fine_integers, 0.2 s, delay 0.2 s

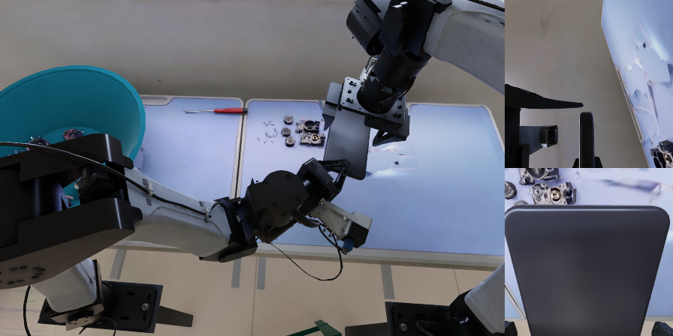R 306 -131 146, -2 16 -99, -22 -96 -15, 92. L 240 -113 135, 67 -72 -17, -3 19 -98, 8. Camera -30 8 618, 47 7 -88, 7 -100 -4
30580,-13115,14615,-29702,3238,601,9154,23980,-11287,13478,-6490,19555,-15864,791

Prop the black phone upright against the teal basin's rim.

30499,-13317,15223,-29707,3240,619,9220,23972,-11298,13891,-6502,19386,-16037,1
